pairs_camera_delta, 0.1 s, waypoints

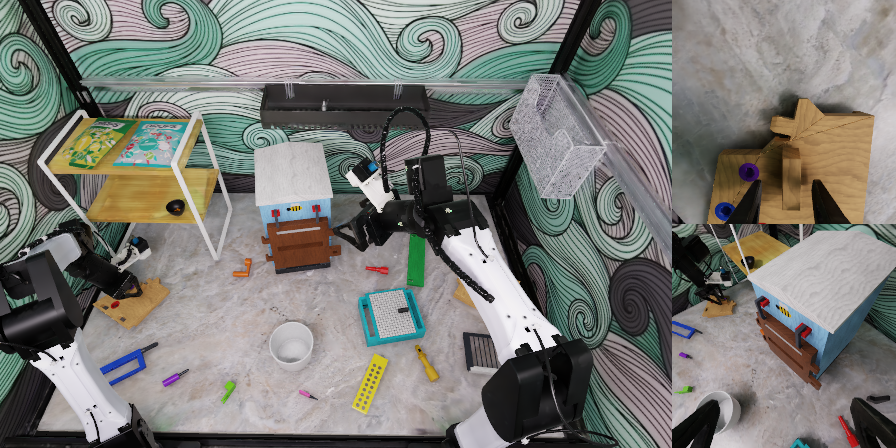R 32 -13 755, -73 1 68, 57 -55 62, 92. L -517 166 975, 20 48 85, 85 35 -40, 36. Camera 885, 0 -65 -76

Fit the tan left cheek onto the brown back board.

R: position x=+0 y=+0 z=+0 rotation rx=-0.3 ry=+0.1 rz=+0.3 | L: position x=+4 y=+1 z=+5 rotation rx=-0.5 ry=-0.2 rz=-0.2 grip=-1
